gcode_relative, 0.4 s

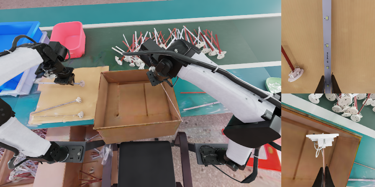R 359 -78 174, 37 -4 -93, 40 -90 20, 2. L 375 418 76, -3 13 -99, 100 -5 -3, 10. Camera 96 1 613, 37 1 -93, 1 -100 -1

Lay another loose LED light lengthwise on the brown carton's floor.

T1 G91 G1 X-13.0 Y45.2 Z-6.6 A-0.8 B-0.7 C11.8 S0.0
T2 G91 G1 X0.3 Y-0.8 Z0.1 A0.0 B-0.2 C0.0 S0.0
